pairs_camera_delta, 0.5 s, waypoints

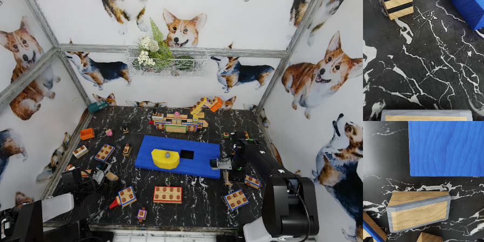R 241 249 770, -2 65 76, 13 -75 65, 83. L -346 276 795, 41 -7 91, 85 39 -35, 85. Camera 803, 2 -65 -76

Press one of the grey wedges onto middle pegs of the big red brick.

R: position x=-1 y=+24 z=+24 rotation rx=+0.0 ry=+0.1 rz=+0.2 grip=+1 | L: position x=-2 y=-5 z=+0 rotation rx=+0.9 ry=-0.4 rz=+0.3 grip=+1
